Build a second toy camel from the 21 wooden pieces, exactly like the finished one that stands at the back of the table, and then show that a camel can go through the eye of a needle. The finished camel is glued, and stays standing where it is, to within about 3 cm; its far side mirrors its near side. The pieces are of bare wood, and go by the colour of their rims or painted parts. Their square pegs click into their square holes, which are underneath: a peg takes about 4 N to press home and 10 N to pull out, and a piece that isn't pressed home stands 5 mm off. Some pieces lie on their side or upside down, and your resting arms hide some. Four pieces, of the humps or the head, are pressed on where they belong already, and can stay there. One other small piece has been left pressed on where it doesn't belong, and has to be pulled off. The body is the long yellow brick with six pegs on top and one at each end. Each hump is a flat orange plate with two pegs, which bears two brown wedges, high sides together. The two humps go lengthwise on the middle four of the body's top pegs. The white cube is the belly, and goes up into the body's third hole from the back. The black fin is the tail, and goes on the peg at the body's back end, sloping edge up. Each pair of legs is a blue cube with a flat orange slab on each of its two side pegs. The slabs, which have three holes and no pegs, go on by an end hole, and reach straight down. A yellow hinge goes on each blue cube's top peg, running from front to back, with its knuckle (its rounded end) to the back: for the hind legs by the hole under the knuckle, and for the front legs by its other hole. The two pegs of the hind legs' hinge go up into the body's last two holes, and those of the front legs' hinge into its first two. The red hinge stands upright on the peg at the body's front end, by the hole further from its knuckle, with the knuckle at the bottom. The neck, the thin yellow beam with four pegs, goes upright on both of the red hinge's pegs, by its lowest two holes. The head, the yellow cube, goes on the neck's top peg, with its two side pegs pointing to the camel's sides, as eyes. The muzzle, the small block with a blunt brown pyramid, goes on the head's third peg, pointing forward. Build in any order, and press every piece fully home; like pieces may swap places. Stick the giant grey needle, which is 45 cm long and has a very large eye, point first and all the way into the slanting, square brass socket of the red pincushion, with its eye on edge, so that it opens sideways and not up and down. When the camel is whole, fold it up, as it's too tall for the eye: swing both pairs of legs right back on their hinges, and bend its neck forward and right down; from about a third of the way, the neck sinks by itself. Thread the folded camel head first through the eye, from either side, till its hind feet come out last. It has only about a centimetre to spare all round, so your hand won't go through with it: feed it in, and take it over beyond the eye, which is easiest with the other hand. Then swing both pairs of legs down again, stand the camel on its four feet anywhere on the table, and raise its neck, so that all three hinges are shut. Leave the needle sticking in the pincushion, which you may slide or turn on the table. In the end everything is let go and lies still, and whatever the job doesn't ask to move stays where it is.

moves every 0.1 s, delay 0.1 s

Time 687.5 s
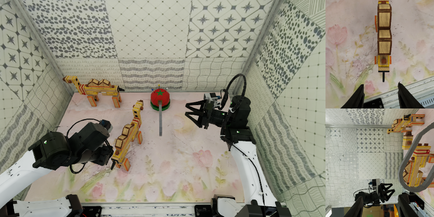C551 R521624355408506538507600500050 L443651324515588545595500468049

hold
hold
hold
hold
hold
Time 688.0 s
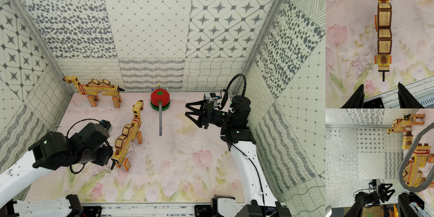C551 R521624355408506538507600500050 L443651324515588545595501468049

hold
hold
hold
hold
hold
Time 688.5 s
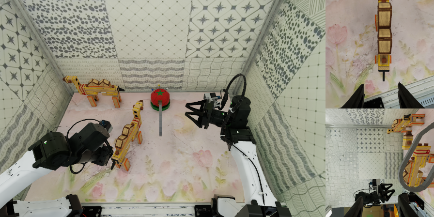C551 R521624355408506538507600500050 L443651324515588545595501468049

done
